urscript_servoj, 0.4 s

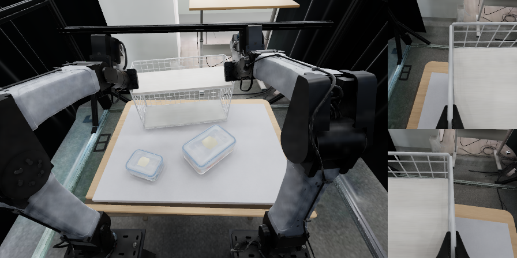R joints 6 107 91 -21 0 -2, 543 -171 230, 80 9 -59, 13 -99 2, 5. L joints -4 94 78 -21 -8 -7, 486 222 232, 79 9 -60, 11 -99 0, 5. Camera -55 -34 585, 65 2 -76, 1 -100 -2
servoj([0.1077, 1.8710, 1.5960, -0.3608, -0.0050, -0.0332]) # right
rq_move(241) # right
servoj([-0.0615, 1.6480, 1.3585, -0.3607, -0.1341, -0.1161]) # left
rq_move(243) # left

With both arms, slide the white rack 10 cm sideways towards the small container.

servoj([0.1811, 1.8337, 1.5546, -0.3563, 0.0636, 0.0386]) # right
rq_move(255) # right
servoj([0.0107, 1.6379, 1.3433, -0.3415, -0.0872, -0.0607]) # left
rq_move(255) # left
